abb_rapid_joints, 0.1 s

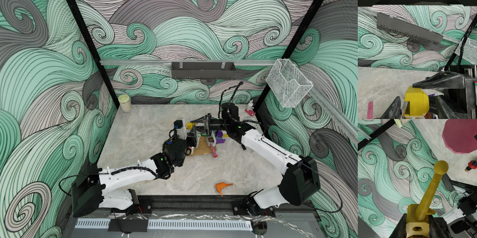R joints 27 87 69 -6 -49 106, 318 3 290, 19 94 -27, -59 -11 -80, 27. L joints -61 73 46 25 -42 -21, 288 21 308, 95 -31 -3, -29 -90 34, 49. Camera -132 66 861, 65 1 -76, 1 -100 0
T_ROB_R: MoveAbsJ [26.6,86.5,68.7,-6.2,-48.5,105.5], vmax, fine, tool0;
T_ROB_R: g_MoveTo 27.4;
T_ROB_L: MoveAbsJ [-60.7,73.3,46.1,24.7,-42.3,-21.5], vmax, fine, tool0;
T_ROB_L: g_MoveTo 49.5;

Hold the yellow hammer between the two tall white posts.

T_ROB_R: MoveAbsJ [26.6,86.5,69.0,-6.5,-48.4,105.5], vmax, fine, tool0;
T_ROB_R: g_MoveTo 0.0;
T_ROB_L: MoveAbsJ [-60.7,73.5,45.5,26.0,-42.4,-21.0], vmax, fine, tool0;
T_ROB_L: g_MoveTo 7.2;
